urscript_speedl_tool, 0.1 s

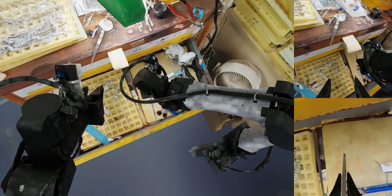R 11 672 278, -26 78 58, 96 12 26, 8. L -131 450 163, 16 54 83, 98 -17 -8, 35. Camera 756, 1 95 30, 100 -1 0

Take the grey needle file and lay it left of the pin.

speedl(in_tool([0.036, -0.052, -0.071, 0.37, 0.09, -0.01]), a=5) # right
rq_move(255) # right
speedl(in_tool([-0.074, 0.023, -0.038, -0.04, 0.00, -0.28]), a=5) # left
rq_move(149) # left
